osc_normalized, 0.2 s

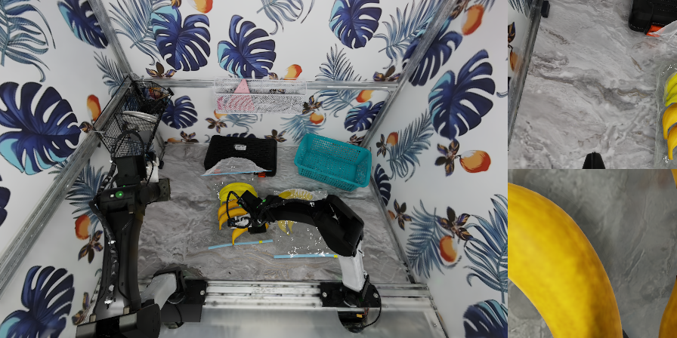R 256 46 19, 17 21 -96, 97 15 20, 32. L 260 351 288, 63 9 -77, 13 -99 0, 0. Camera -122 48 878, 63 -1 -78, 1 -100 2

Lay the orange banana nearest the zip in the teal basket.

[-0.020, -0.033, 0.128, 0.003, -0.088, -0.184, 0.45, 0.000, 0.000, 0.000, 0.000, 0.000, 0.000, 1.00]
